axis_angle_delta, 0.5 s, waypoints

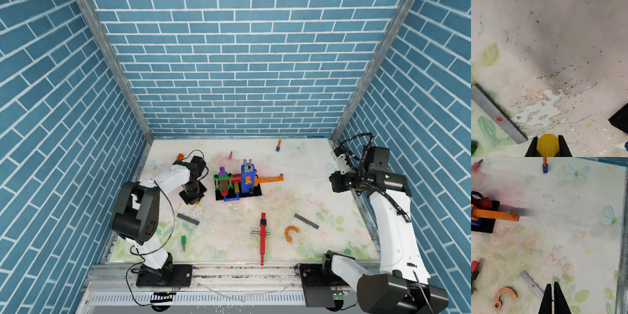R 274 -322 256, 60 15 -79, 23 -97 0, 0. L 285 219 63, 1 2 -100, 66 -75 -1, 17. Camera -123 35 861, 64 0 -77, 0 -100 -1

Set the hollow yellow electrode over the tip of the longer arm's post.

right position: 0.0 0.0 0.0; rotation: -0.20 -0.98 0.03 0.1
left position: 1.5 3.5 12.3; rotation: 0.18 -0.57 -0.80 26.1; gripper: 0.0
